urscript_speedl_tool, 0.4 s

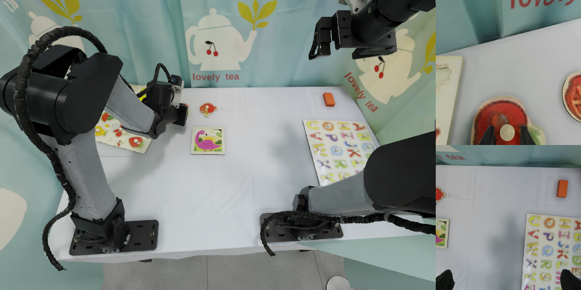R 252 266 400, -4 88 46, 100 1 7, 93. L -115 562 510, 22 59 77, 96 0 -28, 23. Camera 580, 2 84 54, 100 -3 0

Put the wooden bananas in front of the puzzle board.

speedl(in_tool([0.000, 0.000, 0.000, 0.00, 0.00, 0.00]), a=5) # right
rq_move(0) # right
speedl(in_tool([0.063, -0.092, -0.063, 0.27, -0.14, -0.24]), a=5) # left
rq_move(188) # left
